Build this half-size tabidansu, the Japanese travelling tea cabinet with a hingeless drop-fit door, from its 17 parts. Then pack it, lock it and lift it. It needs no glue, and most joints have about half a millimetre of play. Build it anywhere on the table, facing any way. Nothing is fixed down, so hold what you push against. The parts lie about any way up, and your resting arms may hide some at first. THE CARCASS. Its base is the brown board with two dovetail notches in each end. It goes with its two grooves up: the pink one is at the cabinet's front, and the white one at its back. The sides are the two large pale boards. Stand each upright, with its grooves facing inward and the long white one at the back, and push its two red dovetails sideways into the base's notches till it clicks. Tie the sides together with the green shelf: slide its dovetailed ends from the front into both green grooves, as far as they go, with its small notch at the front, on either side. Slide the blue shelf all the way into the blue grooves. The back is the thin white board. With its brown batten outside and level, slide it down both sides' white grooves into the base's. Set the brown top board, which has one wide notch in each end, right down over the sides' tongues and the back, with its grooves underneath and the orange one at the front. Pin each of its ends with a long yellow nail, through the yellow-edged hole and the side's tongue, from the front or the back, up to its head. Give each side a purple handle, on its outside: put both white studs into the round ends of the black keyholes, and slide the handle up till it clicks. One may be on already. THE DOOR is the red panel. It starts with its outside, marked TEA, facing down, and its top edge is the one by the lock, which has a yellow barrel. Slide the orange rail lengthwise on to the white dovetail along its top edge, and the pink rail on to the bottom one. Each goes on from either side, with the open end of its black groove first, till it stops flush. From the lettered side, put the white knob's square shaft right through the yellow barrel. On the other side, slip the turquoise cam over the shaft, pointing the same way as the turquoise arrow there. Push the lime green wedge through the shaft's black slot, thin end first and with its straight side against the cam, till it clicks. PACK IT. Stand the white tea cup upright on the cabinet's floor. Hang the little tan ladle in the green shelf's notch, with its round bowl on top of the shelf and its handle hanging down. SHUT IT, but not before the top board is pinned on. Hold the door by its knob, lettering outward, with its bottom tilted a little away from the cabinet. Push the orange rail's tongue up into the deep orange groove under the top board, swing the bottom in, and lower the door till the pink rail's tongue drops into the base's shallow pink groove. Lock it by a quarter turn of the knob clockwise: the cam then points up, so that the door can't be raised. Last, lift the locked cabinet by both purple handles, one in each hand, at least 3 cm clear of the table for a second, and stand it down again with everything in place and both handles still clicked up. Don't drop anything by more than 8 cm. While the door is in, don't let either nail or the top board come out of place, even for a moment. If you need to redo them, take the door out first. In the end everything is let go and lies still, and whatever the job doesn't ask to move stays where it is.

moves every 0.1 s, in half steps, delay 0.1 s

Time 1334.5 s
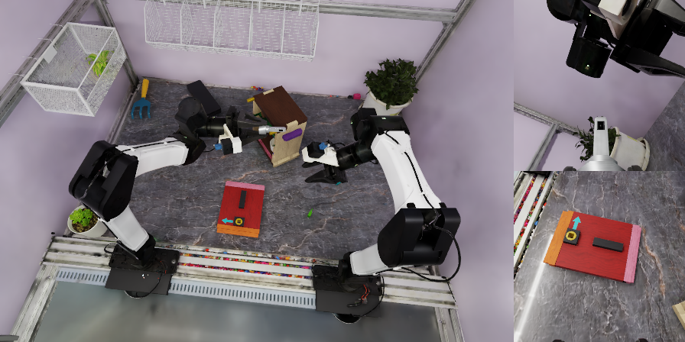C560 R538672340425567497489492599039 L511651365599490490504590456028

R499560458526470463500 L463486478440506507490
R496558466524472463500 L463490478438506507490
R493556471524472463500 L464494480436506507490
R489552477526472463500 L463498478434506507490
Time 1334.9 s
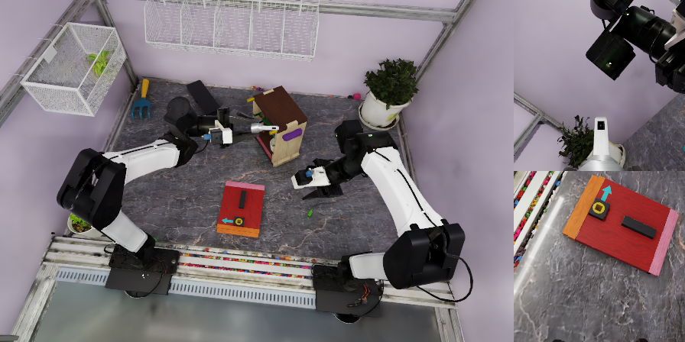C560 R536681331439579493471486595039 L506647362599489491503576435028

R488550483526472465500 L465498478434506505490
R485548490528472467500 L465496478434508505490
R481546496528472467500 L467496478436508505490
R478542500531470468500 L465494478436508505490
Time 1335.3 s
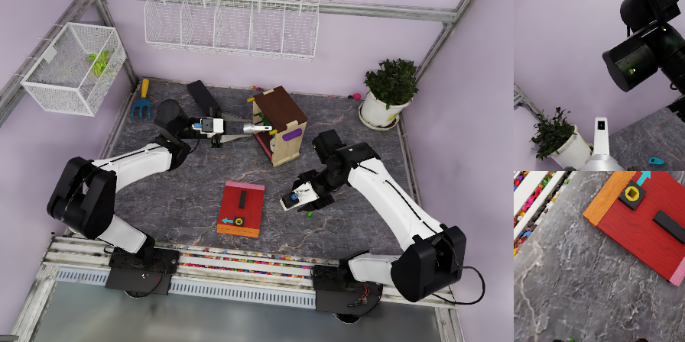C560 R533689326454588492451482585039 L501645360599488493500555416028

R474540505533470470500 L467496476438506505490
R471538509533468470500 L467496476438506505490
R467538514531466470500 L467500476438506505490
R462538520531464470500 L469504477436508505490
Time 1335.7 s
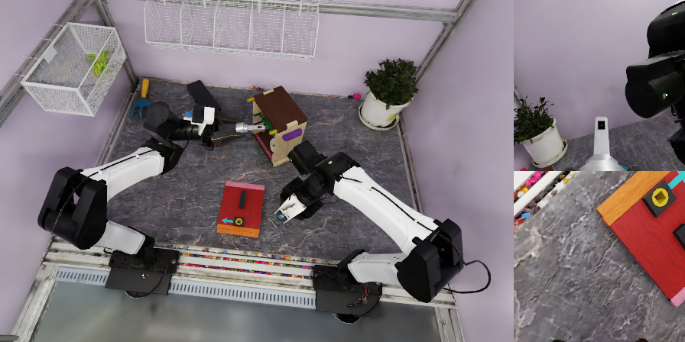C560 R527694323468595497433479571039 L497642358599487494499531405028

R459536525531464470500 L469506477434508505490
R453530529533462470500 L471506477434508505490
R447522534535460472500 L471504477436508503490
R442516539535460474500 L471506477436508503490
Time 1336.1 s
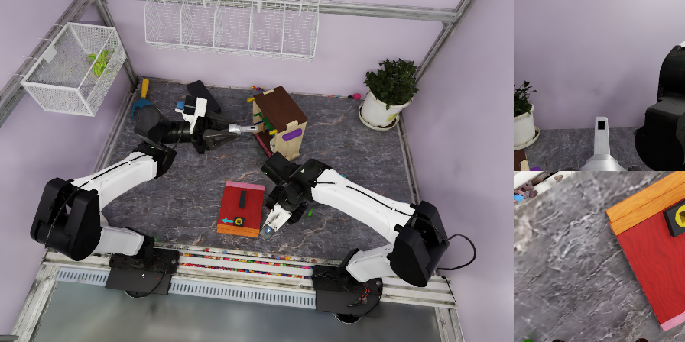C560 R520701323483598503417484554039 L493641355599486496496504400028

R440516541535460474500 L471508477436508503490
R438514543531462472500 L471508477438506503490
R438514543529462473500 L473504475440506503490
R442510543525466475500 L473504475440508503490
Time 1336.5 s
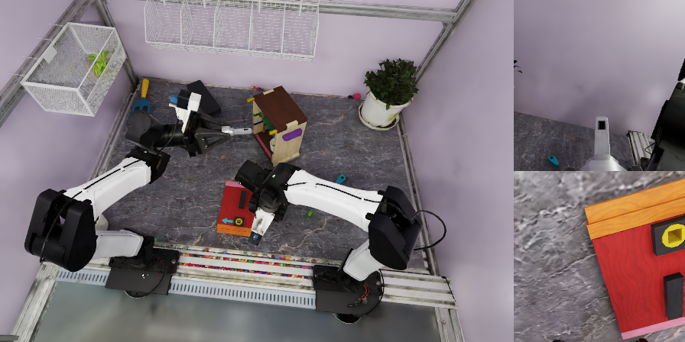C560 R511705327494599513407490535039 L489640352599486498494475403028

R450508538524468477500 L475508475438508503490
R452506536518474480500 L475514477434508503490
R452506536516478482500 L477516476436508503490
R449508534513482487500 L477516478436508503490
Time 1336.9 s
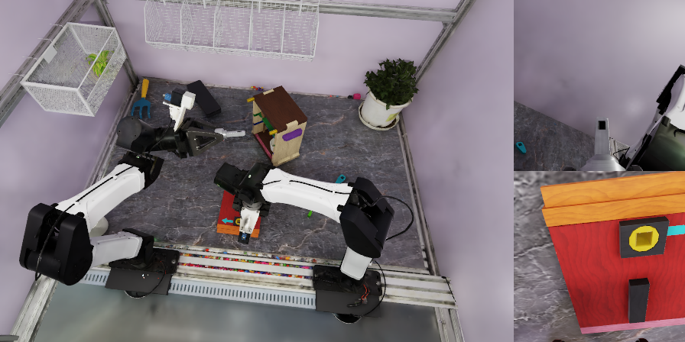C560 R501707332500598521402495521039 L485638349599485499492451413028

R449510532509486489500 L477516478436508503490
R468506522507490491500 L484516484452506501490
R483504512505492493500 L484516484452506501490
R500502504503494492500 L484518484448506502490
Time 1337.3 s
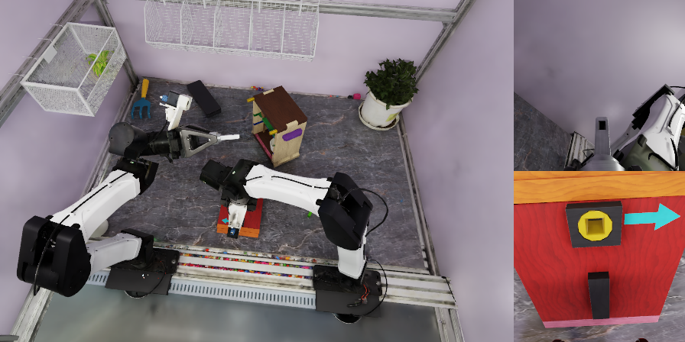C560 R494708336501597524401497517039 L482638346599485501490431429028

R500502502503494494500 L480516480444506502490
R500502502503494494500 L479514476442506501490
R500502502503494494500 L479518476440506501490
R500502502501496494500 L482522480436506501490
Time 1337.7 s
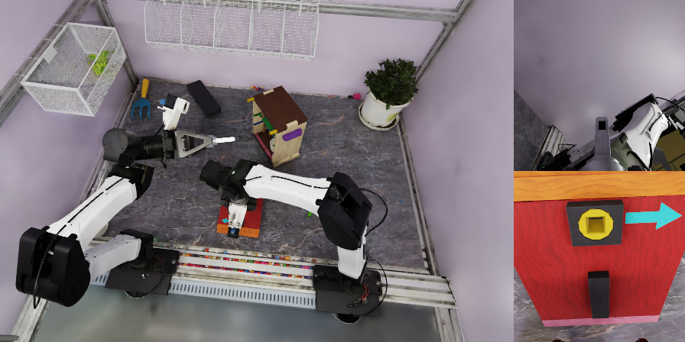C560 R494708337501597525401497516039 L479638344599485502488416446028

R500502500502496496500 L482524482438506501490
L484524484442506501490
L488524487450506502490
L489522489456506501490
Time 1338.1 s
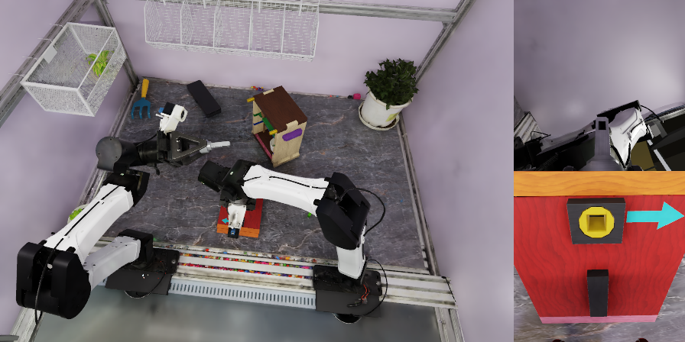C560 R494708337502597526401499513039 L477638341599485504487406469028

L488520487460504500490
L491520491468502500490
L491516489476502501490
L491516493478500500490
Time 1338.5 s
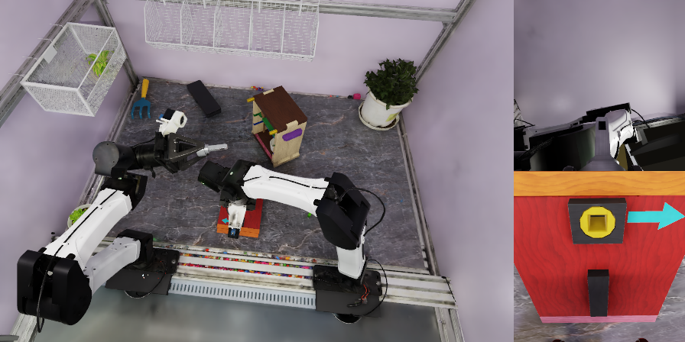C560 R494708337502596526401499513039 L476639339599485505486402485028

L491518495482500500490
L496520496486500502490
L498520498490500501490
L498516500494500501490
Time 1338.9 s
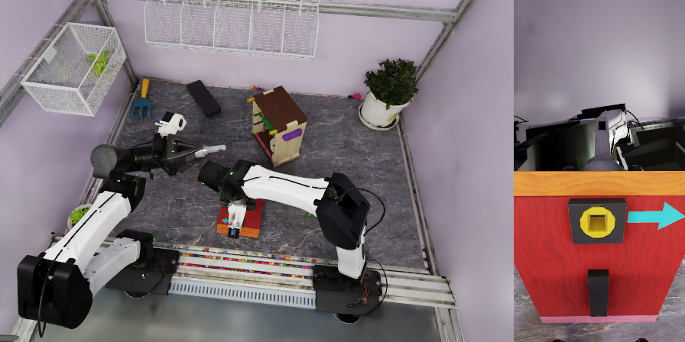C560 R494708337502596526401499513039 L475639338599485506485402491028

L498516500494500501490
L498516500
L498514500
L498508500
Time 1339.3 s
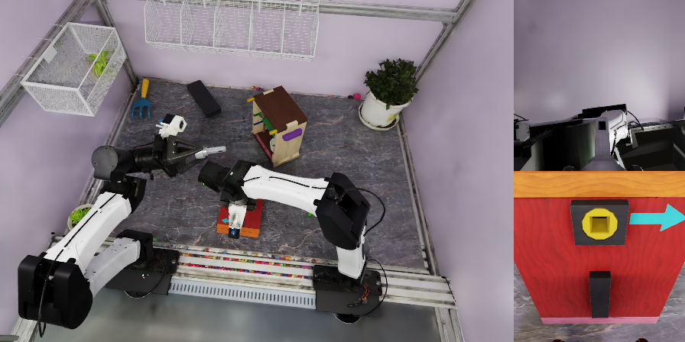C560 R494708337503597526401499513039 L475641338599485507485401493028

hold
hold
hold
hold
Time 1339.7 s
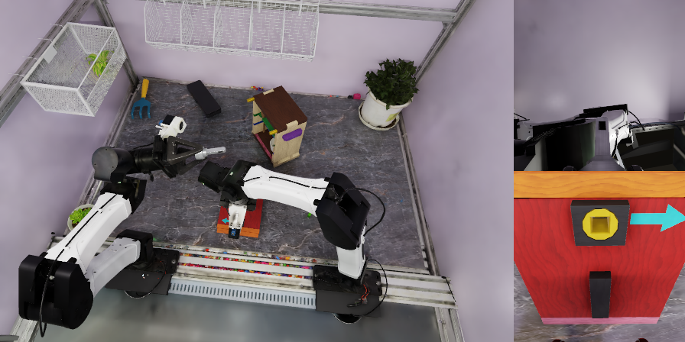C560 R494708337503597526401499513039 L474641338599485507485401493028

R501514506
R501528510
R500540514
R494546521
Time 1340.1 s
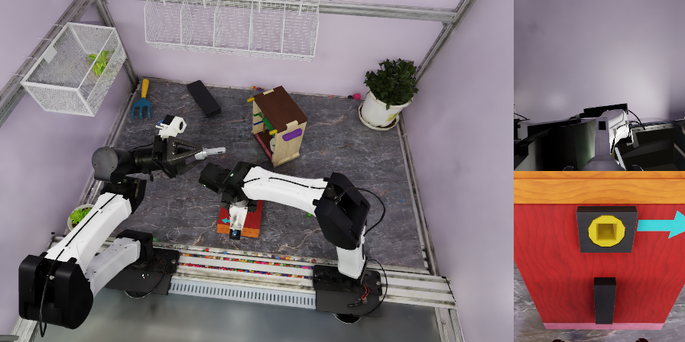C560 R495710336504597525401500513039 L474641338599485506485401493028

R490536519
R490534521
R492530521
R494532519
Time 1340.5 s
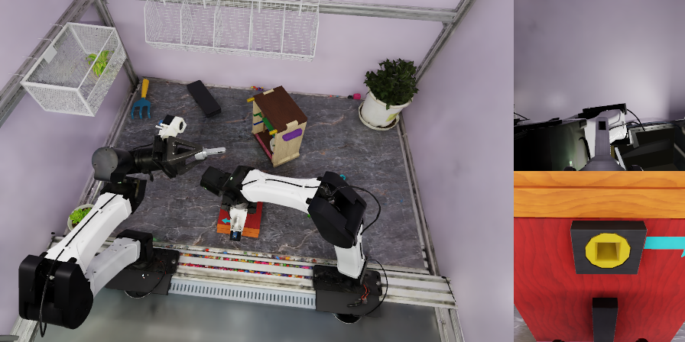C560 R495716337504597526401501513039 L474641338599485507485401493028

R496526517
R494522517
R494520517
R498524516
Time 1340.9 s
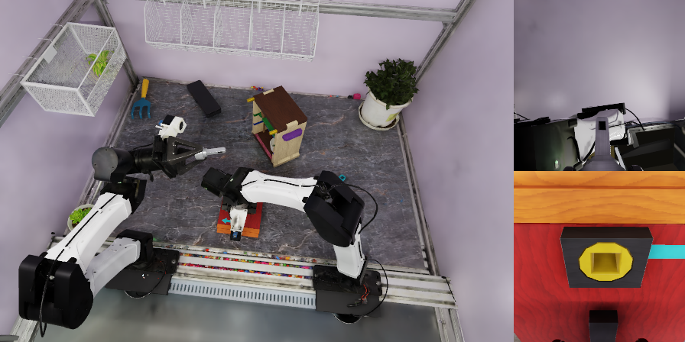C560 R494718338503596526401500513039 L474641338599485507485401493028

R500528514
R498528514
R496522515
R496514515
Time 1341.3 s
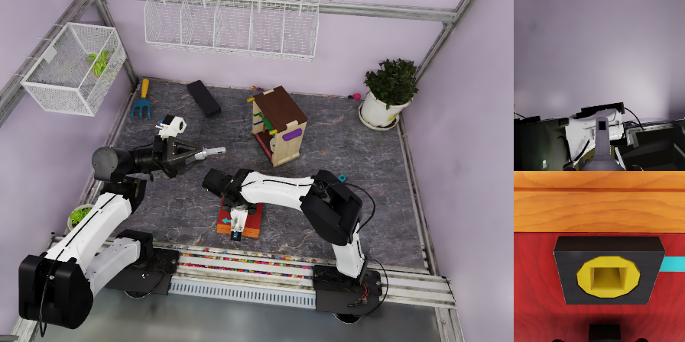C560 R495721339504596526401500513039 L474641338599485507485401493028

R497510512
R499508510
R499508510
R499508510
